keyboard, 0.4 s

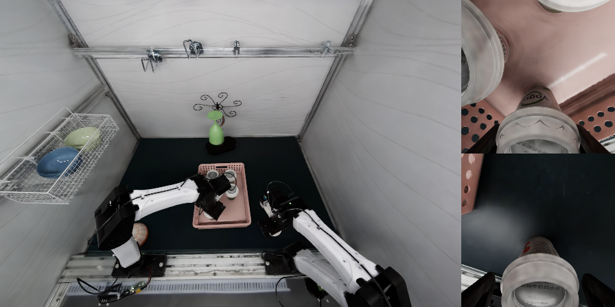R 187 724 197, -3 100 6, 91 0 42, 94. L -86 722 266, 3 100 6, 82 1 -57, 71. Camera 794, 0 76 65, 100 0 0

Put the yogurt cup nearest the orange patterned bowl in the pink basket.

R> x5 L> z15
